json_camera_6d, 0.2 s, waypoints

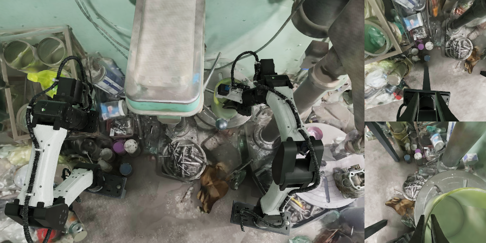R 158 -58 983, -64 19 74, 11 -94 33, 9. L -303 5 898, 3 11 99, 99 11 -4, 23. Camera 1041, 0 -34 -94
{"right": {"position": [0.158, -0.058, 0.983], "rotation": [-0.760, -0.293, -0.580, 0.108, -0.937, 0.332], "gripper": 0.009}, "left": {"position": [-0.303, 0.005, 0.898], "rotation": [0.113, -0.988, 0.105, 0.993, 0.109, -0.042], "gripper": 0.023}}

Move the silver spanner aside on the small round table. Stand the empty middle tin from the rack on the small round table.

{"right": {"position": [0.159, -0.052, 0.994], "rotation": [-0.761, -0.302, -0.574, 0.108, -0.932, 0.347], "gripper": 0.000}, "left": {"position": [-0.303, 0.006, 0.899], "rotation": [0.113, -0.988, 0.105, 0.993, 0.109, -0.042], "gripper": 0.024}}
